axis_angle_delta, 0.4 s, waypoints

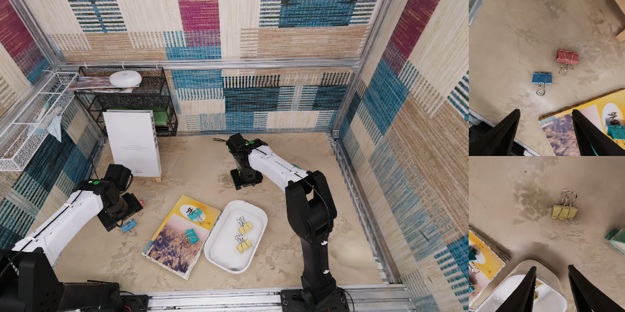R 377 -113 104, 16 4 -99, 29 -96 1, 46. L 259 305 115, 19 16 -97, 64 -76 0, 74. Camera -120 -75 884, 63 0 -77, -3 -100 -2

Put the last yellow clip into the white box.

right position: 10.2 -0.7 -2.1; rotation: 0.22 -0.64 -0.74 9.8; gripper: 4.6
left position: 0.0 0.0 0.0; gripper: 7.5
